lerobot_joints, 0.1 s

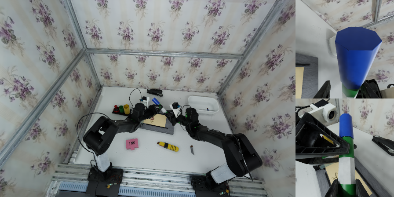R joints 25 92 42 32 -26 -5, 367 -45 172, 58 77 -28, 79 -62 -6, 24. L joints -31 101 48 43 21 -65, 395 5 186, 61 -77 -16, -19 -34 92, 46. Camera -127 58 889, 65 4 -76, 7 -100 1
{"right_j1.pos": 24.7, "right_j2.pos": 92.0, "right_j3.pos": 42.0, "right_j4.pos": 31.5, "right_j5.pos": -26.5, "right_j6.pos": -4.6, "right_grip.pos": 25, "left_j1.pos": -30.5, "left_j2.pos": 101.2, "left_j3.pos": 48.0, "left_j4.pos": 43.1, "left_j5.pos": 21.0, "left_j6.pos": -65.1, "left_grip.pos": 49}

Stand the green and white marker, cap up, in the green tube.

{"right_j1.pos": 24.7, "right_j2.pos": 92.0, "right_j3.pos": 42.0, "right_j4.pos": 31.4, "right_j5.pos": -26.5, "right_j6.pos": -4.6, "right_grip.pos": 14, "left_j1.pos": -30.6, "left_j2.pos": 101.0, "left_j3.pos": 48.4, "left_j4.pos": 43.5, "left_j5.pos": 20.3, "left_j6.pos": -65.5, "left_grip.pos": 41}
